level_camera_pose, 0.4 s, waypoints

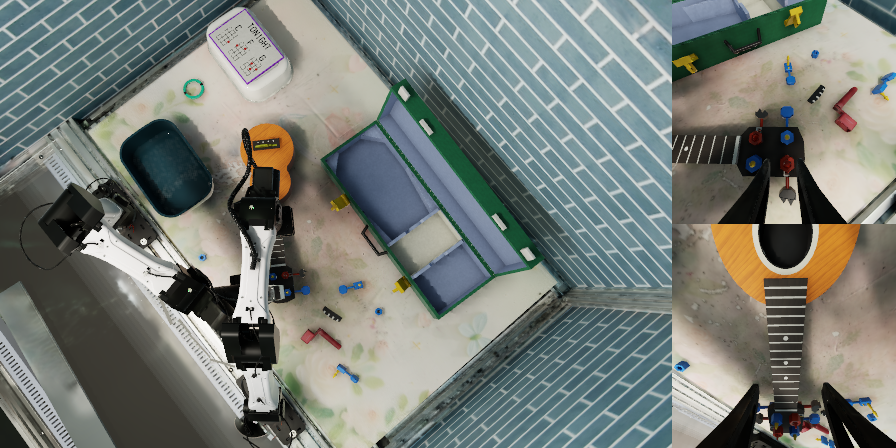R -147 1171 142, -1 100 1, 99 1 12, 61. L -152 1168 -17, 70 71 9, 13 1 -99, 28. Camera 1269, 0 99 13, 100 0 0
R463793285499600501599501512061 L462792246570571509513501401028

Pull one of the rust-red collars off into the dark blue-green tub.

R462802286499600501599501511061 L462798245569571509511501401027
